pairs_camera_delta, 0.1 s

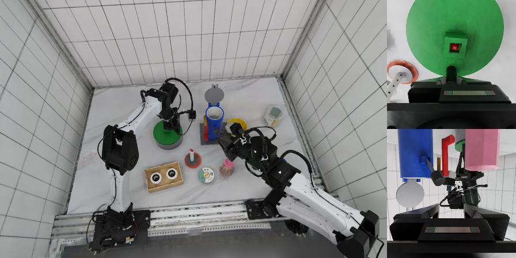R 108 28 779, -66 -46 59, -72 61 -33, 41. L -75 -8 968, 30 47 83, -7 -86 51, 18. Camera 933, -2 -50 -86

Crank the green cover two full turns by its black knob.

R: position x=+0 y=+0 z=+0 rotation rx=+0.1 ry=-0.1 rz=+0.0 | L: position x=-15 y=-21 z=+16 rotation rx=-1.6 ry=-0.5 rz=+0.9 grip=-5
